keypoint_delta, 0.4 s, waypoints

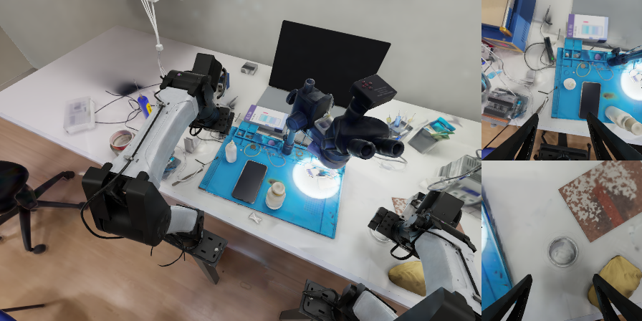R 444 638 209, 27 90 34, 78 0 -63, 89. L -67 486 472, 12 89 45, 96 0 -27, 72. Camera 719, 1 81 58, 100 -1 0

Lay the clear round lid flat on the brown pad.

R521561524504500496497500502 L498495498504502497495502498
